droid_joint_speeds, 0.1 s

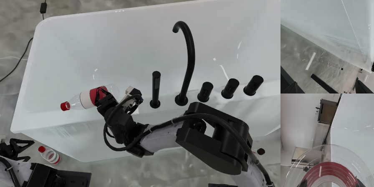R joints 69 126 68 50 38 80, 294 183 704, 84 53 -11, 4 -26 -96, 58. L joints 86 115 47 -55 40 44, 118 470 554, 61 -45 -65, 53 -38 76, 74. Camera -84 -4 1285, 56 8 -83, 9 -100 -4

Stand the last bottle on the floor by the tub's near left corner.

[0.05, 0.11, -0.06, 0.25, 0.03, 0.34, 0.49, -0.25, -0.21, 0.09, -0.66, 0.14, -0.15, 0.20]
